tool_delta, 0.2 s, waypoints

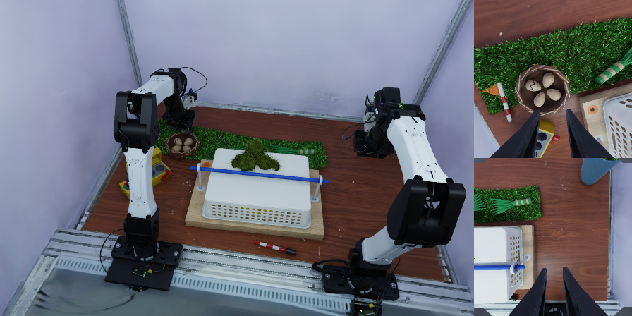R 384 657 684, 6 90 43, 99 0 -14, 26. L -181 763 908, 13 97 21, 92 -4 -40, 40. Camera 882, 1 71 71, 100 -1 0

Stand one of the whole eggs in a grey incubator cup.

R500500500500500500501 L510494538515476534501
